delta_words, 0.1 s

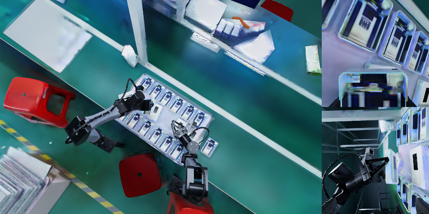R 77 1187 173, -58 2 81, -1 100 -3, 92. L -75 1237 302, 53 80 26, 84 -51 -16, 67. Camera 1317, 0 97 22, 100 0 0

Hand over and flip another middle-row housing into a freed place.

R right 0 tipaway 0 open 1 L right 25 up 27 near 12 tipnear 4 cw 4 tipright 16 close 6
